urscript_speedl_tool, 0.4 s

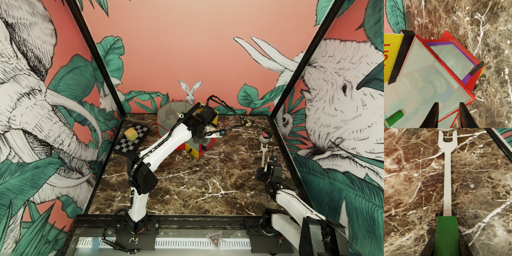R 419 829 384, 26 67 69, 94 0 -35, 24. L 58 634 487, 18 86 47, -2 48 -88, 23. Camera 874, 1 76 65, 100 -1 0

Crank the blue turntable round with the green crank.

speedl(in_tool([-0.001, -0.001, 0.001, 0.00, 0.00, 0.00]), a=5) # right
rq_move(255) # right
speedl(in_tool([-0.083, -0.073, 0.000, 0.07, 0.36, -0.61]), a=5) # left
rq_move(207) # left
